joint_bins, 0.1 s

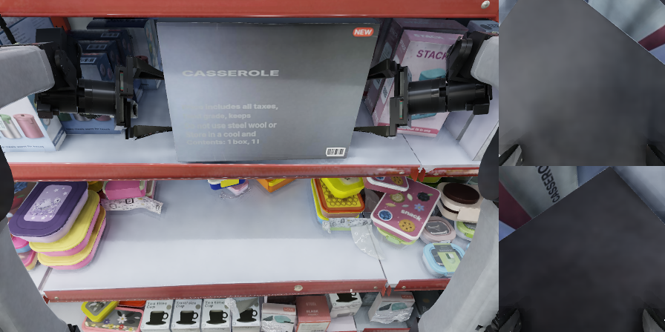R joints -20 108 95 -60 -67 55, 423 -219 113, 42 82 -38, -67 0 -74, 93. L joints 10 103 86 -45 71 -71, 414 143 121, 32 -90 -29, 70 1 72, 93. Camera -84 1 428, 73 -2 -68, -2 -100 1

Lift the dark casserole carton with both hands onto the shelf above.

126 125 120 136 130 129 255 129 128 124 131 128 128 255
